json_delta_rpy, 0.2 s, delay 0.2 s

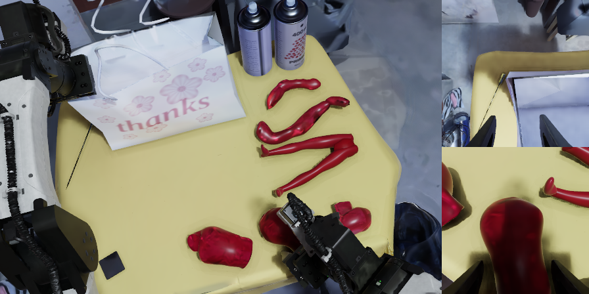R 209 -91 22, 57 34 -75, 52 -86 0, 74. L 544 246 194, 49 -2 -87, -1 -100 2, 46. Camera 9 -10 861, 45 3 -89, -19 -97 -12

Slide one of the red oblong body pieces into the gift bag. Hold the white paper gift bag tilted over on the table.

{"right": {"grip": 0.35}, "left": {"grip": 0.02}}
